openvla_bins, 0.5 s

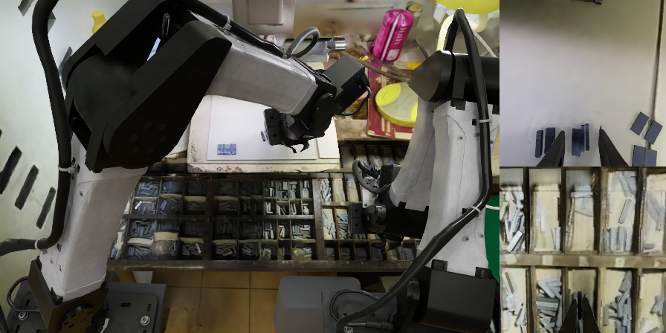R 261 122 834, -3 13 99, 100 1 3, 4. L 67 -77 699, -12 -3 99, 98 -18 12, 30. Camera 556, -2 -55 -83

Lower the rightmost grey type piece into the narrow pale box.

128 128 128 128 128 128 5 128 128 128 128 128 128 80
